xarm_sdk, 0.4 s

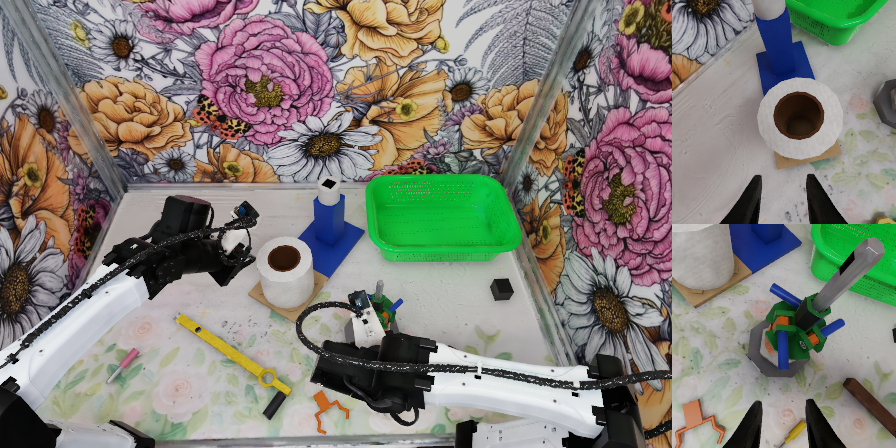R 169 -128 177, 70 -5 -72, 18 -95 24, 32. L 341 121 218, 56 -44 -70, -72 -68 -14, 32. Camera -145 -50 876, 65 -1 -76, -2 -100 0
right.set_servo_cartesian([169.4, -128.0, 177.0, 161.5, -41.0, 23.2])
right.set_gripper_position(295)
left.set_servo_cartesian([340.8, 120.6, 218.1, -169.0, -44.3, -54.2])
left.set_gripper_position(298)

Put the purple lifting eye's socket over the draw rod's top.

right.set_servo_cartesian([169.5, -128.1, 177.0, 161.6, -41.0, 23.2])
right.set_gripper_position(307)
left.set_servo_cartesian([349.6, 184.8, 203.5, -165.5, -30.4, -47.7])
